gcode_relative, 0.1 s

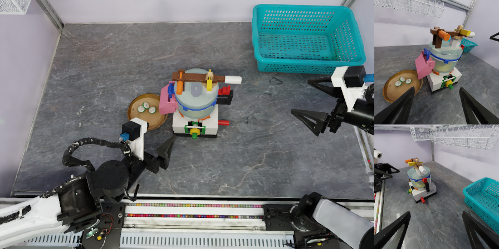R 270 -271 222, 53 79 -30, 83 -56 -1, 95. L 199 93 159, 84 -48 -24, -46 -88 15, 83. Camera 5 -2 693, 38 3 -92, 1 -100 -3

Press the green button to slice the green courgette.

T1 G91 G1 X0.0 Y0.0 Z0.0 A0.0 B0.0 C0.0 S95.0
T2 G91 G1 X3.4 Y14.4 Z10.2 A1.9 B0.2 C-2.4 S95.0
